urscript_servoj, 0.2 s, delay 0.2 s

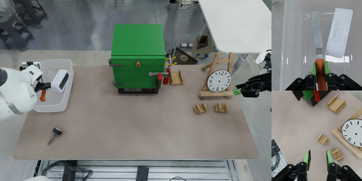R joints 21 -44 -32 -143 12 119 -57, 412 -419 262, 29 51 -81, 75 -65 -14, 39. L joints 25 -12 -15 -150 -17 168 17, 532 510 92, 48 6 -87, 12 -99 0, 18. Camera 1 -1 867, 56 1 -83, 1 -100 -1
servoj([0.3672, -0.7619, -0.5590, -2.5009, 0.2136, 2.0734, -0.9925]) # right
rq_move(140) # right
servoj([0.4323, -0.2030, -0.2542, -2.6128, -0.2939, 2.9262, 0.2887]) # left
rq_move(201) # left

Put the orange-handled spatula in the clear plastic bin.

rq_move(139) # right
servoj([0.4120, -0.0957, -0.2517, -2.6324, -0.3474, 3.0596, 0.3409]) # left
rq_move(255) # left
